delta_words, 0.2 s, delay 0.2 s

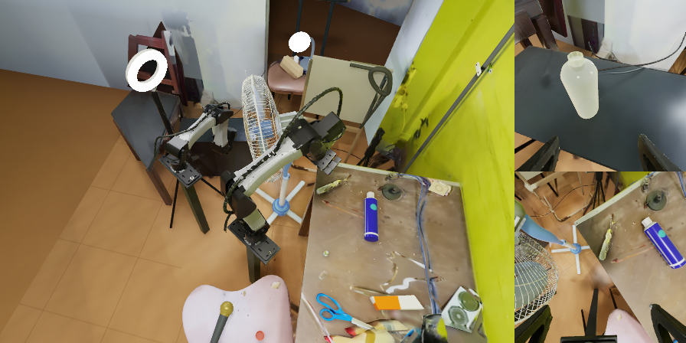R 210 817 566, 34 88 33, 70 -1 -71, 93. L -219 1408 1152, -30 45 84, 94 2 33, 75. Camera 1127, 0 85 53, 100 0 0

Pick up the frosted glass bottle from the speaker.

L left 6 down 2 near 2 tipaway 1 ccw 1
